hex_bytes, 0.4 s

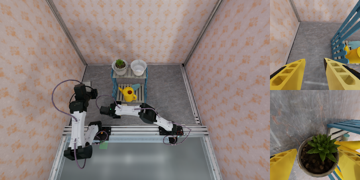R -152 938 340, 5 86 51, 3 -51 86, 93. L -335 728 407, -8 65 76, 99 0 10, 44. Camera 985, 0 87 50, 100 1 0

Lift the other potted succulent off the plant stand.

7FB80E8138007F280113B7FB7FE800800800800880
